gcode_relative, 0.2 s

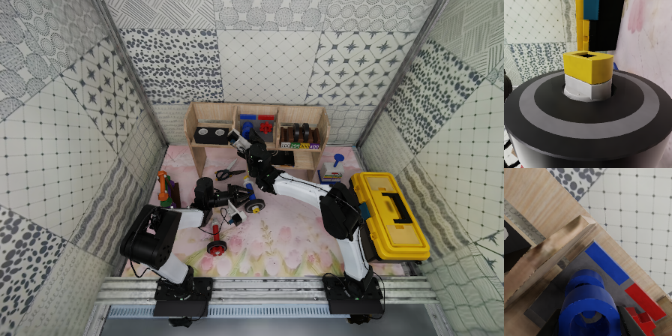R 504 77 312, 99 16 4, 9 -71 70, 45. L 303 68 178, 23 -97 -10, -2 9 -100, 24. Camera -122 72 881, 62 -1 -78, 0 -100 1

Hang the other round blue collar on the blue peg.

T1 G91 G1 X8.7 Y0.1 Z-0.5 A0.0 B0.0 C0.0 S0.0
T2 G91 G1 X0.0 Y0.0 Z0.0 A0.0 B0.0 C0.0 S0.0
